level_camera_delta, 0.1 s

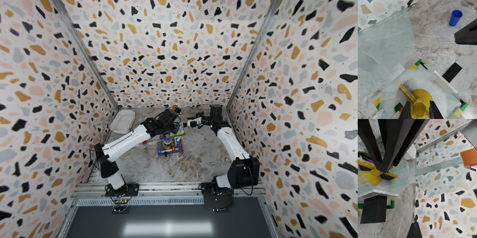R 73 595 498, -85 31 41, -3 -82 57, 0. L -14 615 460, 37 69 62, 85 2 -53, 22. Camera 898, 1 77 64, 100 -1 0

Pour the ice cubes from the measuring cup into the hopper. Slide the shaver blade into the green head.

R507497496500500500500 L497493495500500500506
